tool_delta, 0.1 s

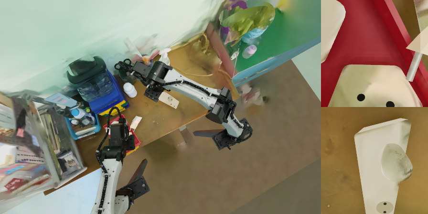R -13 814 203, -1 100 0, 52 0 85, 78. L -169 886 -33, 0 99 17, 100 -1 5, 55. Camera 928, 0 99 15, 100 0 0

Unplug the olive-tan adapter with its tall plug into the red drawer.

R500500500500500500501 L503493465501502504459
